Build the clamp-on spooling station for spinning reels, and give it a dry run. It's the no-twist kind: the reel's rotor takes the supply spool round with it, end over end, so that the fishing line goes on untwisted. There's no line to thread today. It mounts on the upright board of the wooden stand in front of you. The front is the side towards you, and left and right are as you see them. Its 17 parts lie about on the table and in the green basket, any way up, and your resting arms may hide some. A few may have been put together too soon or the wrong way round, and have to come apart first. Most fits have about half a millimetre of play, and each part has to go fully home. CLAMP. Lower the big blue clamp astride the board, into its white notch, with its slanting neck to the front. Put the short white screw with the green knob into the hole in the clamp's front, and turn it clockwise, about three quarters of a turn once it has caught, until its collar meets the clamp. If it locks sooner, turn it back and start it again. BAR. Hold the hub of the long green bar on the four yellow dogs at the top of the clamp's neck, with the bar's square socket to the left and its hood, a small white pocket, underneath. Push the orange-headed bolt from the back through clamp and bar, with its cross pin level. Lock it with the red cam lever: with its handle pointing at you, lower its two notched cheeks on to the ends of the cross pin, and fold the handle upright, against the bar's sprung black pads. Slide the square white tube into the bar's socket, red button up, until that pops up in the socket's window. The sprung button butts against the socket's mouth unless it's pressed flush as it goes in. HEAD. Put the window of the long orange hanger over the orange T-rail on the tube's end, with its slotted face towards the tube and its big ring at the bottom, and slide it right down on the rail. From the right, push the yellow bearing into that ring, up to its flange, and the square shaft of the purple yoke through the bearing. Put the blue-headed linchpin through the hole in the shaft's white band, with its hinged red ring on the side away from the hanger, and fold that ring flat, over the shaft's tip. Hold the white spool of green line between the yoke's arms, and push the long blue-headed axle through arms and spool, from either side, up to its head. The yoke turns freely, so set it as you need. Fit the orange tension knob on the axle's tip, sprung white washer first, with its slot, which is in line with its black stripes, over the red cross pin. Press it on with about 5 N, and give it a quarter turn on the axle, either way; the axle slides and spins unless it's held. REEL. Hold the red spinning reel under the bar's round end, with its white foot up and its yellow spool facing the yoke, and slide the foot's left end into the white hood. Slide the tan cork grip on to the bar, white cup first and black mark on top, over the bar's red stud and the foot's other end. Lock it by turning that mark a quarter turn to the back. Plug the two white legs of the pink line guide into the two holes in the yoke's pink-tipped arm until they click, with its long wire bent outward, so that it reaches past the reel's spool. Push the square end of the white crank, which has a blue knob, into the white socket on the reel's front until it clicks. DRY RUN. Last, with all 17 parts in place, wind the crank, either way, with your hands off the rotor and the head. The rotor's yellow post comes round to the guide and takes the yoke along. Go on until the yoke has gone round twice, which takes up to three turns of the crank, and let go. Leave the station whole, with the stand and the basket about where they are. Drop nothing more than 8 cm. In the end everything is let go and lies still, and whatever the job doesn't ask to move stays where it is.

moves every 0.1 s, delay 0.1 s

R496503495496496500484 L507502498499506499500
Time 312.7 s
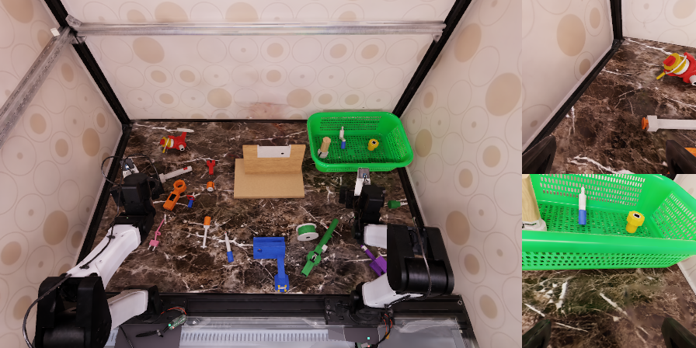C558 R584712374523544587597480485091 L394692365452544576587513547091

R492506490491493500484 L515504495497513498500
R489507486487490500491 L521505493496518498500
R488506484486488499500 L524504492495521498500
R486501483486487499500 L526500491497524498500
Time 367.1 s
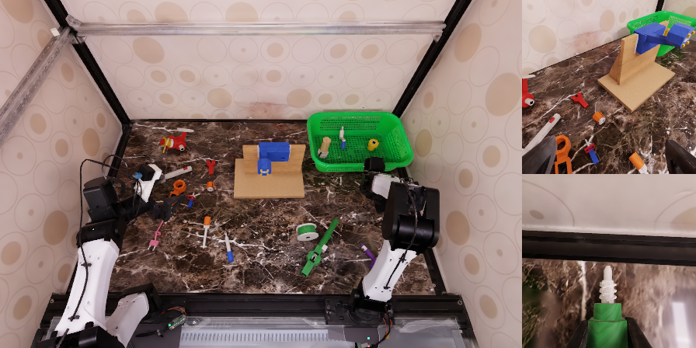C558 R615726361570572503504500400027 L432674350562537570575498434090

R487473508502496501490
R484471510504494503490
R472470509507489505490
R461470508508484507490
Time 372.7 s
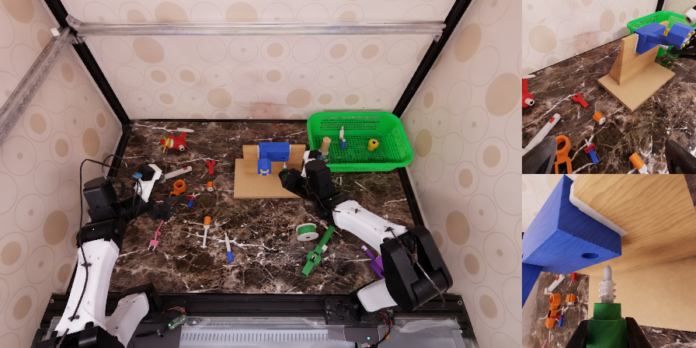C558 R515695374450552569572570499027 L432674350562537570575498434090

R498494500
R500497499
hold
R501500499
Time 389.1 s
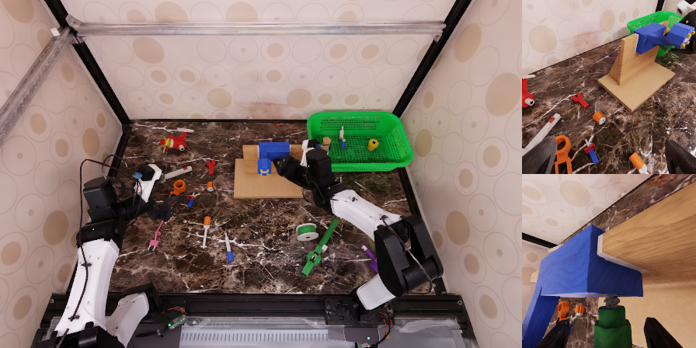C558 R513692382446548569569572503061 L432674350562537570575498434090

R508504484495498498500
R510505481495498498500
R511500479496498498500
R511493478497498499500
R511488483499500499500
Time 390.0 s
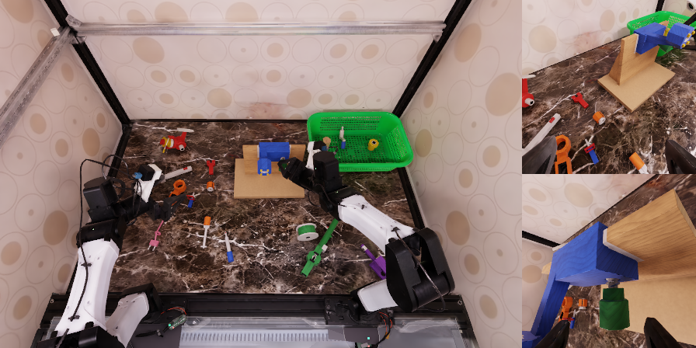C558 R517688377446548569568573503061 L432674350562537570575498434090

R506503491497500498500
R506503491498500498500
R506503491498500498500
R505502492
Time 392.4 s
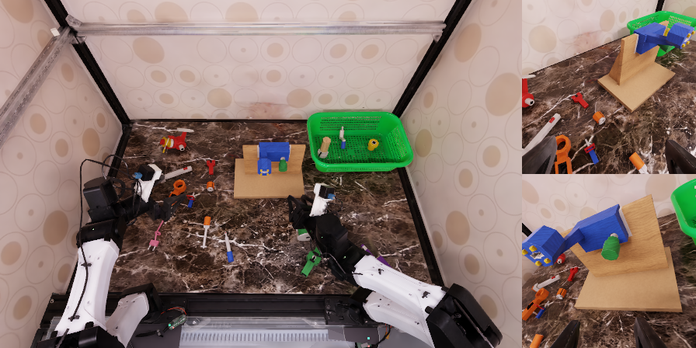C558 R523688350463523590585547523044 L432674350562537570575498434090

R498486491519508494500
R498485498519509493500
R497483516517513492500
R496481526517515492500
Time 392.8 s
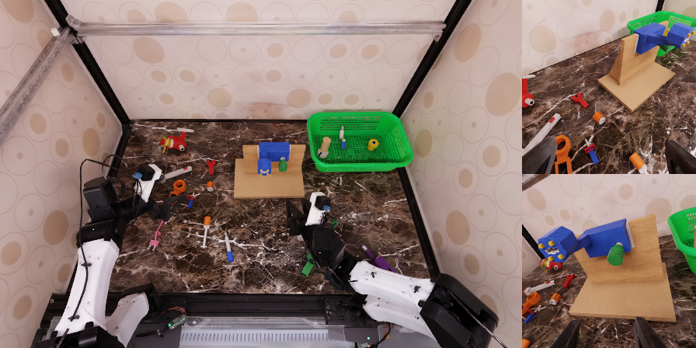C558 R522687347469512594590534526044 L432674350562537570575498434090

R494485536514516491500
R492484542514515492500
R494485537512513494500
R495490534510512494500
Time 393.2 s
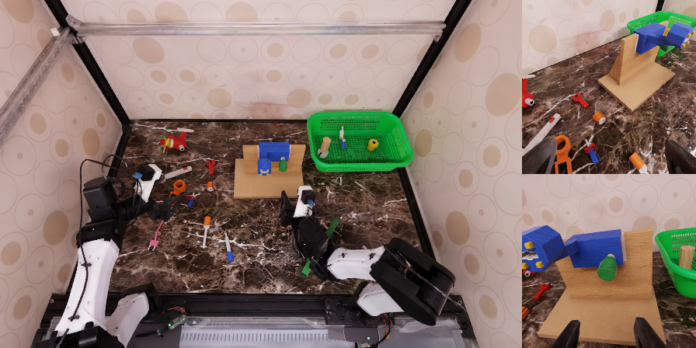C558 R519689357482507598597517516044 L432674350562537570575498434090

R494493530508510495500
R492495528506508496500
R493498523505506497500
R494499518504505497500
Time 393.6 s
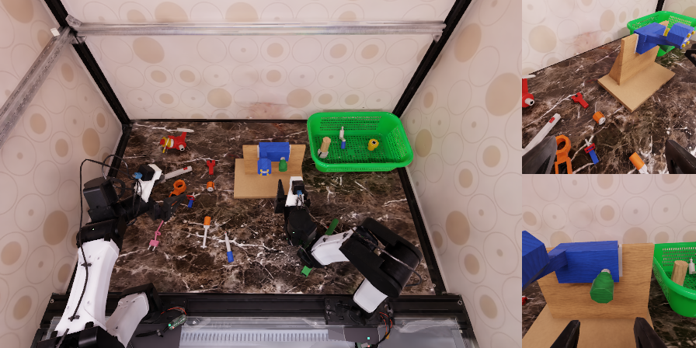C558 R517689366492503600599509508044 L432674350562537570575498434090

R495502515503504497500
R495502513502503498500
R496503512502503498500
R495503511502502499500
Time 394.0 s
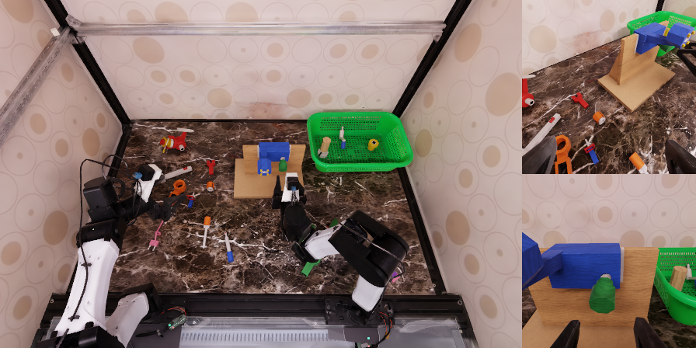C558 R516690370495501600600504505044 L432674350562537570575498434090

R495504511502502499500
R495504511501502499500
R496502510
R497501507
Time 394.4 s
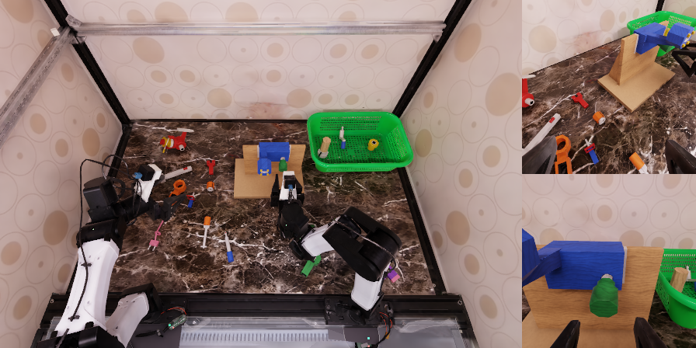C558 R515691372496501600600501504044 L432674350562537570575498434090

R497502505
R497503504
R497503504
R497503504
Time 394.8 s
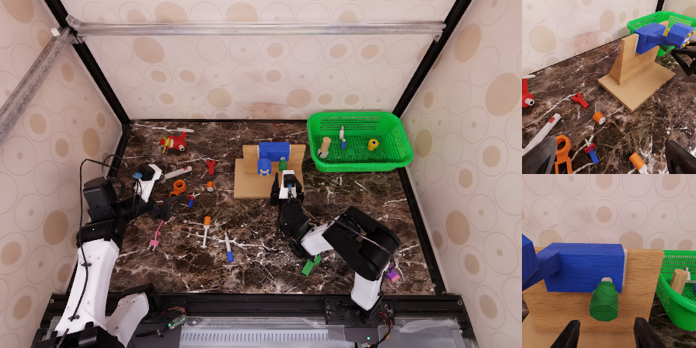C558 R515691372497501600600500503044 L432674350562537570575498434090

R498502503
R499500502
R499498501
hold
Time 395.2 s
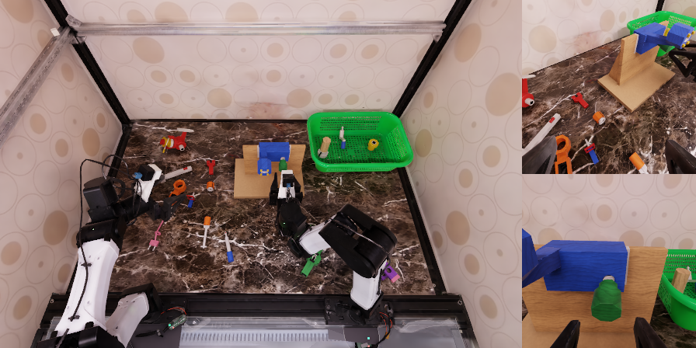C558 R514692373497501600600500503044 L432674350562537570575498434090

hold
hold
hold
R500501506
R500500512
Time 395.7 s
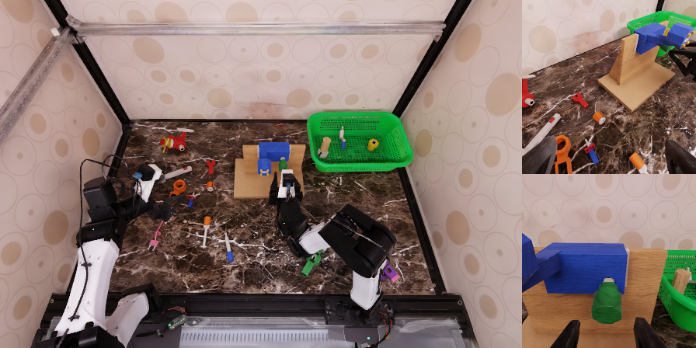C558 R514692373498500600600501502044 L432674350562537570575498434090

R500501515
R498502513500499500500
R496504510
R495504509
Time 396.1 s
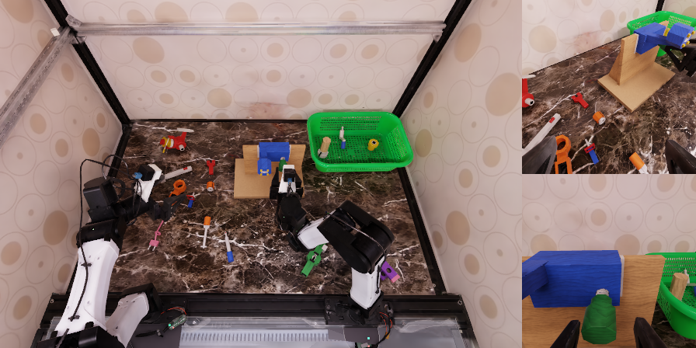C558 R516691378501499600600502499044 L432674350562537570575498434090

R496502509
R496502509
R496504507499497500500
R495506504498497499500
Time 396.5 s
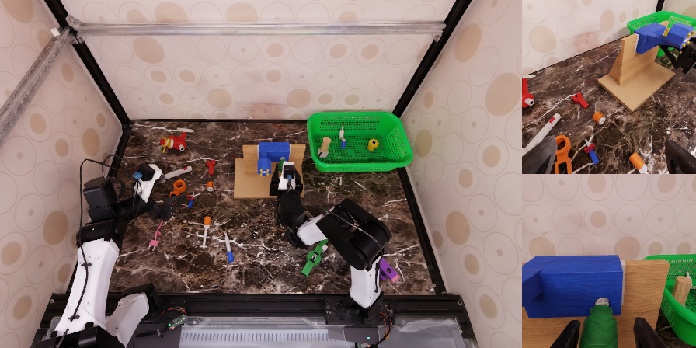C558 R516690381501498600600503499044 L432674350562537570575498434090

R495506502498497499500
R496505501498498499500
R496504501498498499500
R496505501498498499500
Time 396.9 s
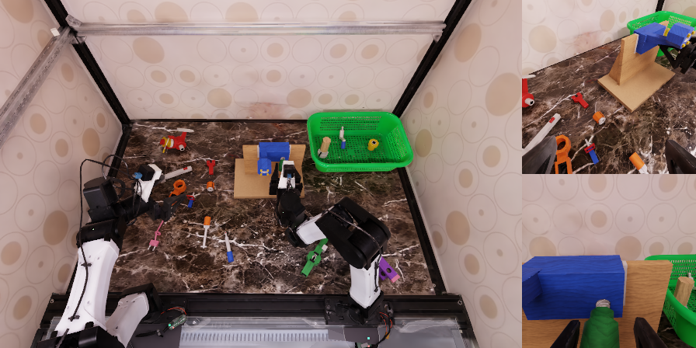C558 R515691381500498600600503500044 L432674350562537570575498434090

R496505500498498499500
R497504500
R497503500
R498502500
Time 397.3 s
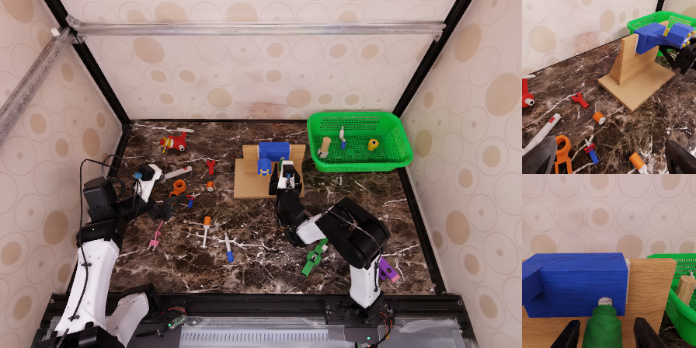C558 R515692382499499600600502501044 L432674350562537570575498434090

hold
hold
hold
hold
R500499500500500500460
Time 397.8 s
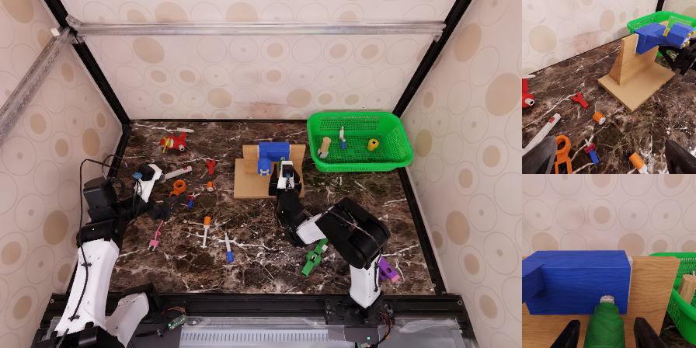C558 R515692382499500600600502501044 L432674350562537570575498434090

R500500500500500500460
R500500500500500500474
R500500500500500500473
R500500500500500500473
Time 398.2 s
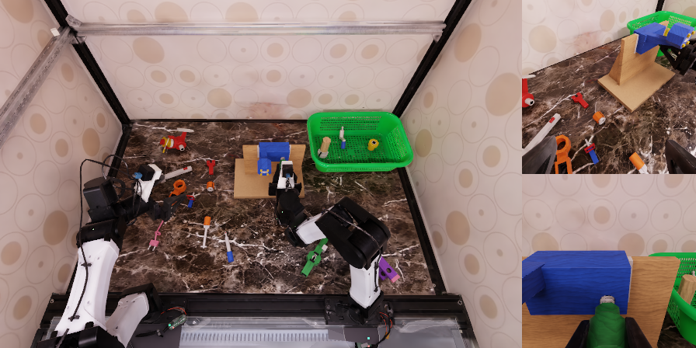C558 R514692382499500600600502501027 L432674350562537570575498434090

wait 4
R500500500500499523490
R500500501499499546490
R500500503499498565490
R501500505499498575490
R500500500500500500490
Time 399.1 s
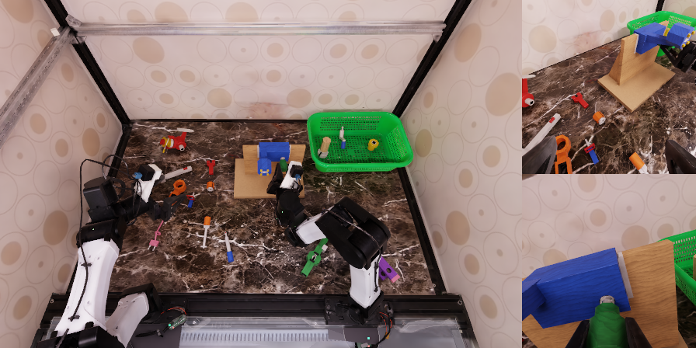C558 R514692382498500600592539502027 L432674350562537570575498434090

R500500500500500500490
R501500500500500492490
hold
hold
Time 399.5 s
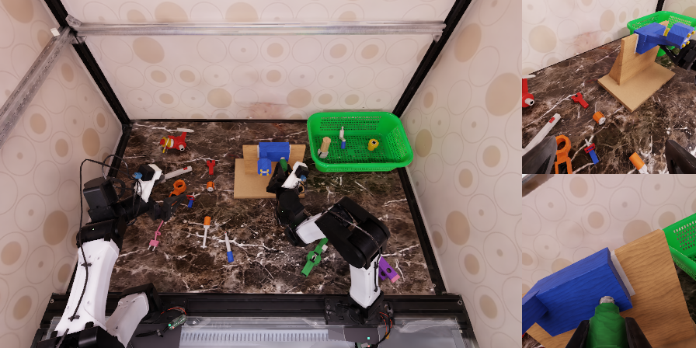C558 R514692382498500600588547502027 L432674350562537570575498434090

R500500500500500481490
R500500500501501462490
R500500500501501446490
R500500500501501437490
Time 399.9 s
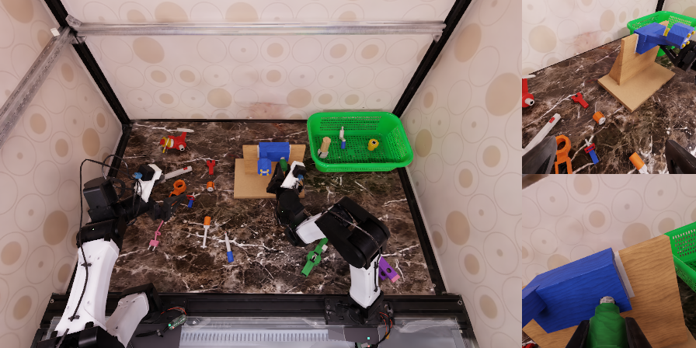C558 R514692382498499600594534502027 L432674350562537570575498434090

R500500500501501449490
R500500500500500465490
R500500500500500481490
R499500500500500489490
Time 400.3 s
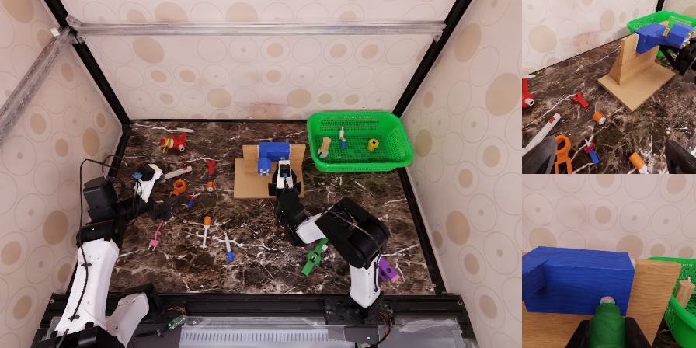C558 R514692382499499600600493501027 L432674350562537570575498434090

R499500500500500493490
R499500500500499495516
R499500500500499497516
R499500500500499498514
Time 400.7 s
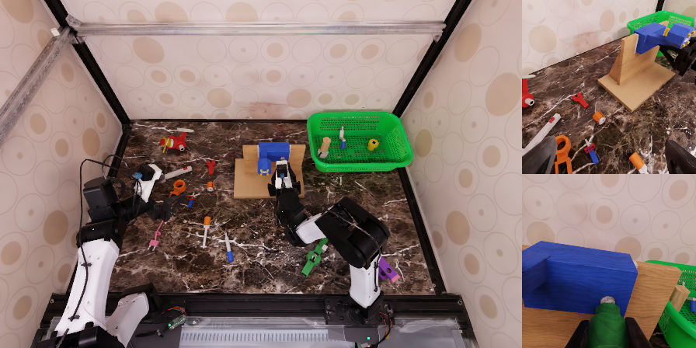C558 R514692382498500600599485501035 L432674350562537570575498434090

hold
hold
R502499500
R502498499500501507500
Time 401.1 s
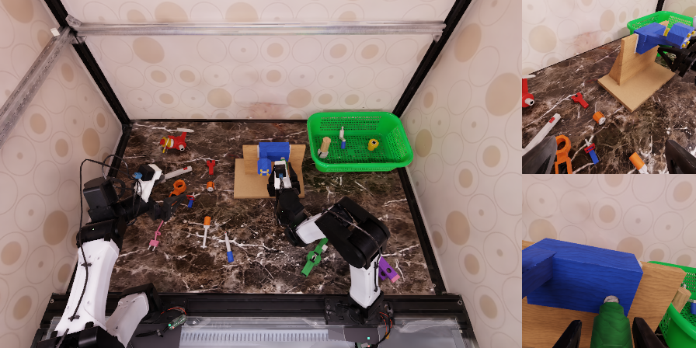C558 R514692382497500600599484503042 L432674350562537570575498434090

R502497499500500512500
R502498499500500509500
R502497499501500505500
R502497499501500503460
R502497499501500503460
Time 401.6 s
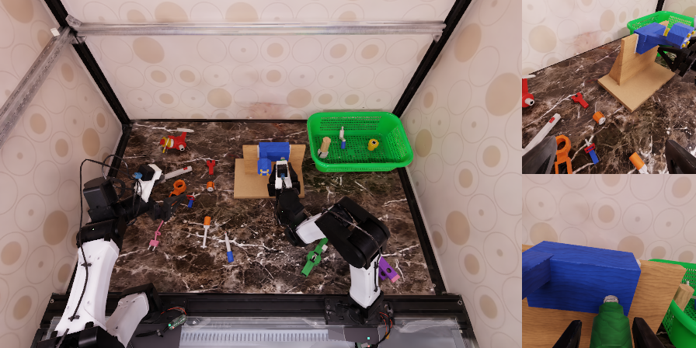C558 R514692382498500600599488502035 L432674350562537570575498434090

R502497499501500502472
R501497498501500502472
R501498498501500502472
R501497498
R501498498
R501498499
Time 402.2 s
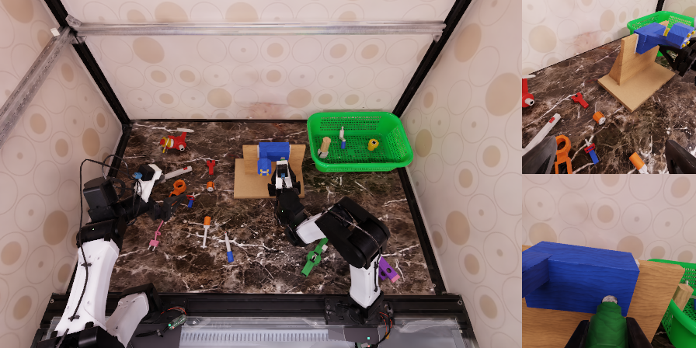C558 R514692382498500600599489502028 L432674350562537570575498434090

R501498499
R501498499
R501498499
R501498500
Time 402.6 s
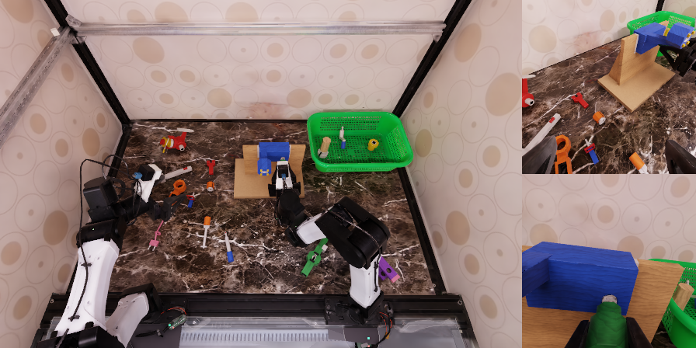C558 R514692382497500600599490503028 L432674350562537570575498434090

R500498500
R500498500
R500498500
R500498500
R500498500
R500498500
R500498500
R500498500
R500498500
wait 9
R500499500499500521490
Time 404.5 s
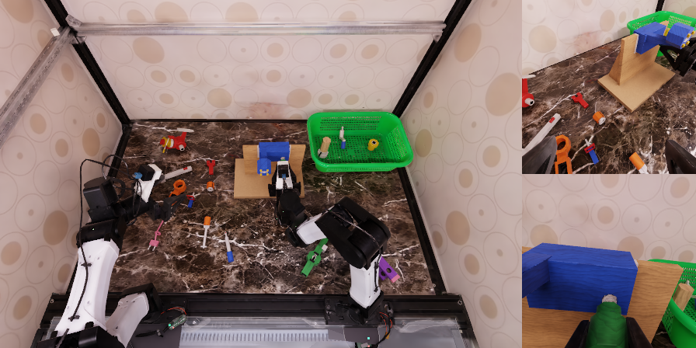C558 R514692382497499600599490503028 L432674350562537570575498434090

R500499502499499541490
R500500503498499558490
R500500504498499566490
R500500505498499570490
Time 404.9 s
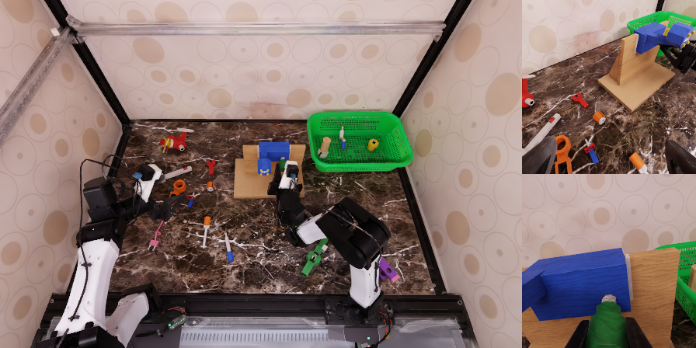C558 R514692382497500600595532503028 L432674350562537570575498434090

R500500506498499573490
R500500507498499574490
R501500509498499574490
R501501509498499574490
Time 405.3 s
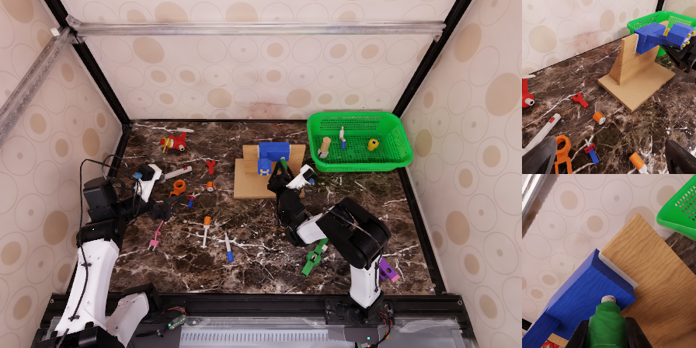C558 R514692382496499600559581503028 L432674350562537570575498434090

R501501508498499573490
R501502508497499573490
R502503510497500574490
R501503509497500553490
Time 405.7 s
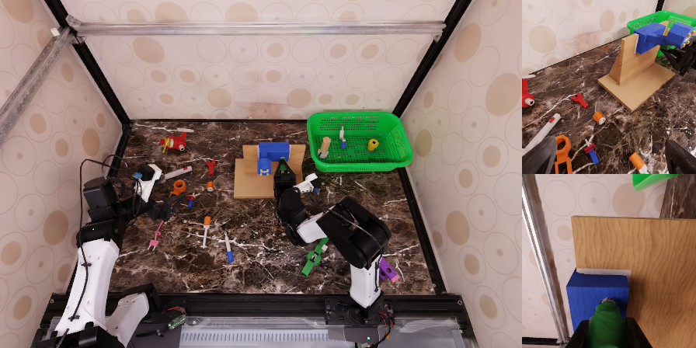C558 R514691382496499600492600501027 L432674350562537570575498434090

R501503508498501533490
R501503507498501517490
R501504507499501508490
R500500500500500500490
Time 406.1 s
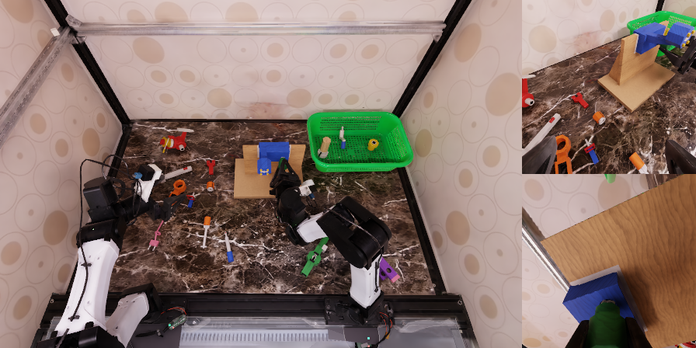C558 R514691383496499600457591500027 L432674350562537570575498434090

R500500500500500500490
hold
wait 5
R500500500500500499515
R500500500500500499515
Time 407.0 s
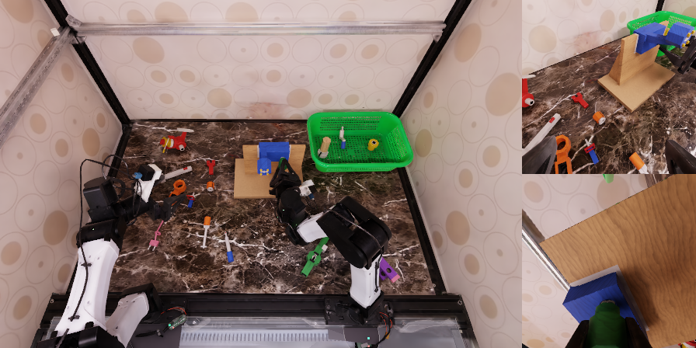C558 R514691383496499600456590499028 L432674350562537570575498434090

R500500500500500499514
R500504500
R500507501
R500507501
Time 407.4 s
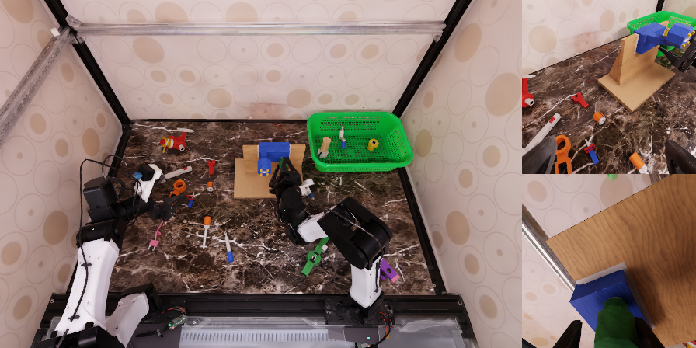C558 R514689383496497600455589501041 L432674350562537570575498434090

R500507500498501499500
R500508500498502501500
R500508500498502478500
R500507500499503455500
R501507500500504436500
R500506500500504426500
R500506500501505421500
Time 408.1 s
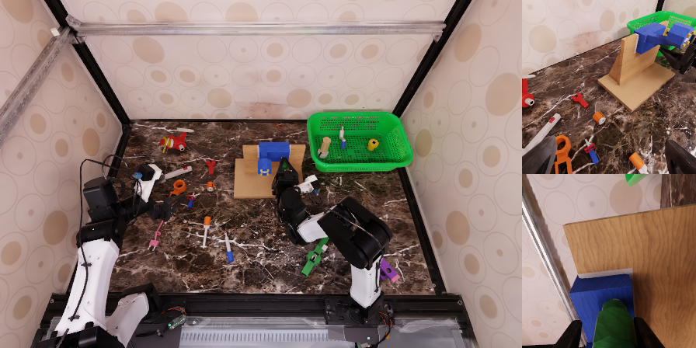C558 R514690383496498600492600502041 L432674350562537570575498434090

R500505500501505418500
R501505500501505417500
R501505501501504417500
R500505501501503439460
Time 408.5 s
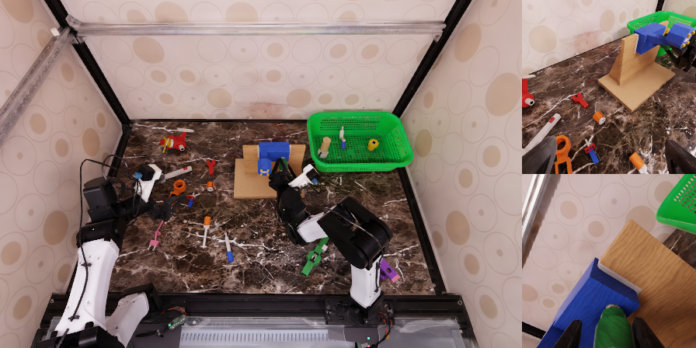C558 R514690383497498600563577503041 L432674350562537570575498434090

R500505500500502462460
R498504500500501481471
R498504500499500490471
R498504500499500495471
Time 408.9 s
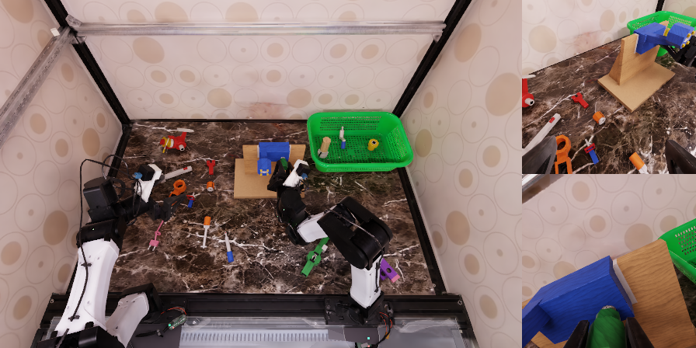C558 R515690383498498600589546503030 L432674350562537570575498434090

R498504500
R498504500
R499504501
R499504501
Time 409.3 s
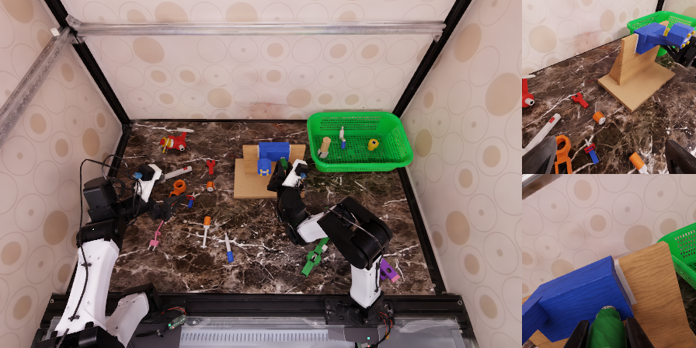C558 R515690383498498600590543503030 L432674350562537570575498434090

R499504501
R499504501
R499504501
R500504501
R500504501
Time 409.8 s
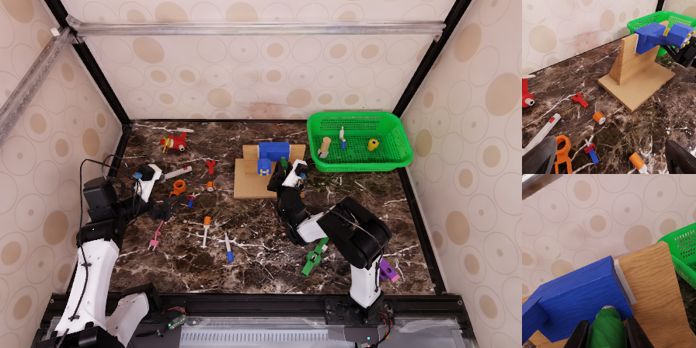C558 R515690383498498600590544503030 L432674350562537570575498434090

R499503501
R499503500
R499503500499499522490
R499503500498498545490
R499503500498497563490
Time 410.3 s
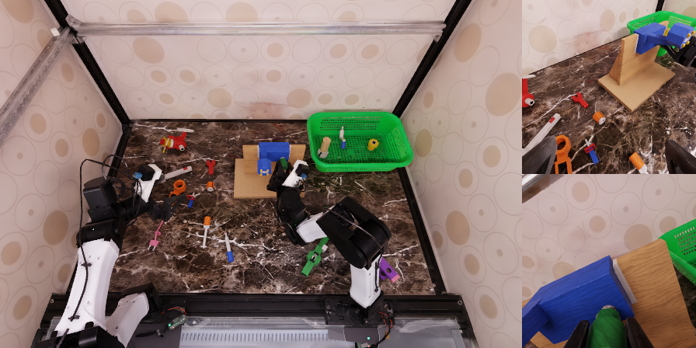C558 R515690383499498600582557502029 L432674350562537570575498434090

R499503500498497573490
R499503500498496577490
R498502500498496580490
R497501501498495581490
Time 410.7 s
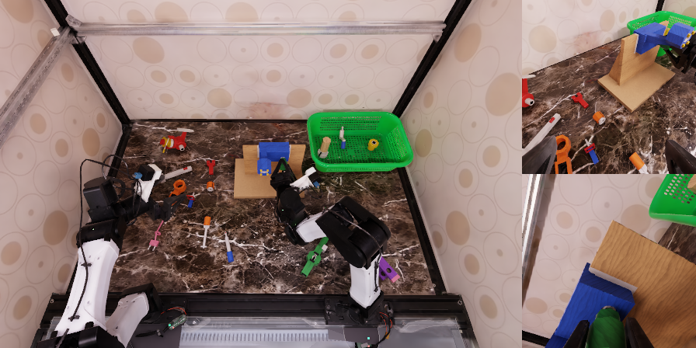C558 R515691383500498600534594502029 L432674350562537570575498434090

R497501501499495582490
R497500500499496559490
R496499500500496537490
R496498501500497519490
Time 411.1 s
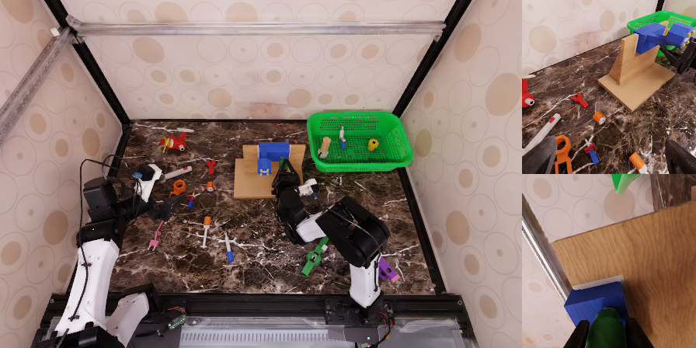C558 R515691383501499600467594501029 L432674350562537570575498434090

R496497502501497509490
R500500500500500500490
R500500500500500500490
hold
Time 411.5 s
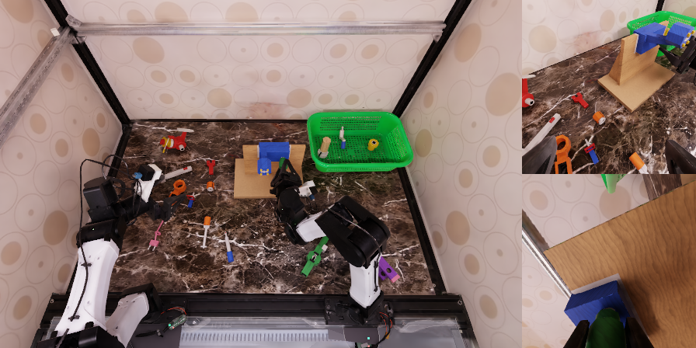C558 R515692383501499600457590501029 L432674350562537570575498434090

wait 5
R500500500500500500514
R500500500500500500513
R500500500500500500512
R500496499
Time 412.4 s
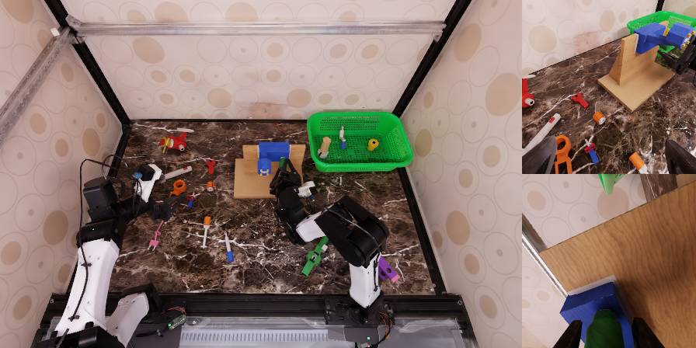C558 R515693383501501600458591500041 L432674350562537570575498434090

R500494499
R501494500
R498493498502498502500
R495492497502496504500
R494492496502496504500
R497492497503497481500
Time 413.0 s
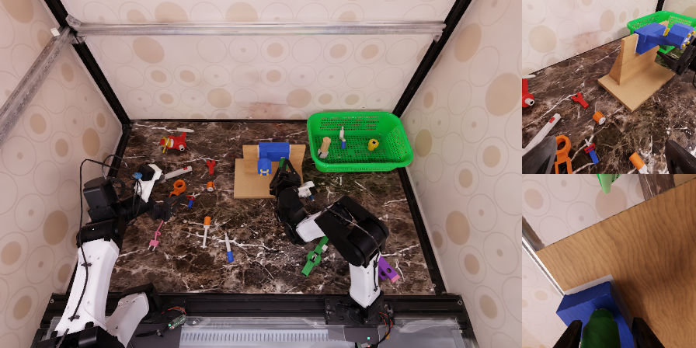C558 R515693383499501600458591499041 L432674350562537570575498434090

R499492497503499458500
R500492497504500438500
R501493497504501427500
R501493497504501422500
